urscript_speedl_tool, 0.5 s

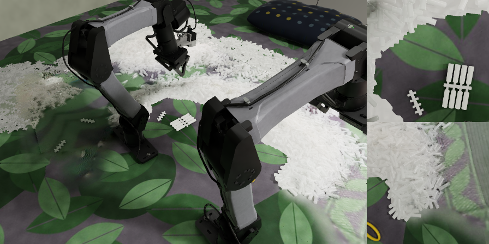R 354 417 461, 39 86 32, 63 0 -78, 92. L -25 542 851, 21 96 19, 73 -2 -69, 53. Camera 733, 0 68 73, 100 0 0

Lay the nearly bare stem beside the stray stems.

speedl(in_tool([0.000, 0.000, 0.000, 0.00, 0.00, 0.00]), a=5) # right
rq_move(0) # right
speedl(in_tool([-0.165, -0.035, 0.168, 0.11, -0.27, -0.40]), a=5) # left
rq_move(110) # left
